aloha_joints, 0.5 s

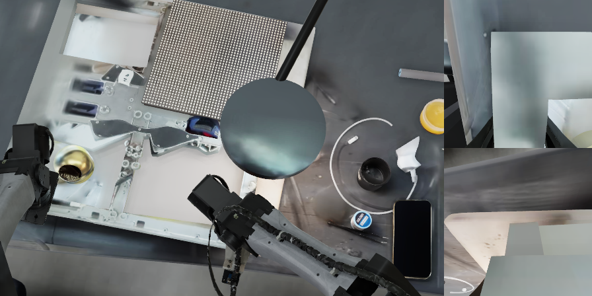R joints 56 118 82 -47 15 -117, 265 0 32, 28 -5 -96, 14 99 -2, 48. L joints 13 91 47 -41 -17 -72, 244 418 34, 2 30 -95, 100 -6 0, 49. Camera 41 20 1076, 33 4 -94, 13 -99 0
[0.231, 1.581, 0.816, -0.717, -0.292, -1.263, 0.52, 0.975, 2.067, 1.433, -0.823, 0.261, -2.051, 0.51]

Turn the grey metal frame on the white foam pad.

[0.211, 1.606, 0.850, -0.700, -0.263, -1.234, 0.00, 0.979, 2.054, 1.416, -0.833, 0.231, -2.041, 0.00]
